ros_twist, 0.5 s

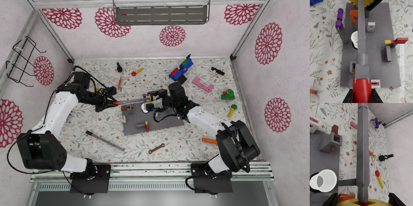R 340 -3 171, 39 81 -44, 68 7 73, 56. L 311 175 183, 13 -69 -71, -98 -18 0, 21. Camera -42 -35 905, 44 1 -90, -1 -100 -2

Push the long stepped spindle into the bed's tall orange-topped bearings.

right_twist: {linear: {x: -0.017, y: 0.105, z: 0.006}, angular: {x: 0.00, y: 0.00, z: -0.01}}
right_gripper: {position: 0.015}
left_twist: {linear: {x: 0.000, y: 0.000, z: 0.000}, angular: {x: 0.00, y: 0.00, z: 0.00}}
left_gripper: {position: 0.000}
